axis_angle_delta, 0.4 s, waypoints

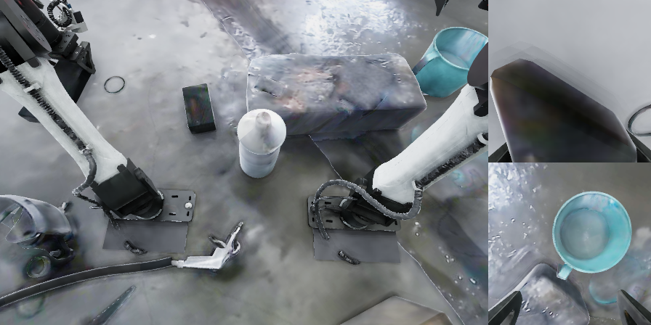R 362 -410 200, 18 -27 -94, -59 -80 12, 94. L 359 487 33, -4 -4 -100, -16 -99 5, 85. Camera -78 4 547, 33 3 -94, 4 -100 -1

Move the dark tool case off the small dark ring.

right position: 0.0 0.0 0.0; rotation: 0.11 0.98 -0.14 0.1; gripper: 9.4
left position: 0.9 0.3 2.1; rotation: 0.69 -0.67 -0.26 2.5; gripper: 6.3
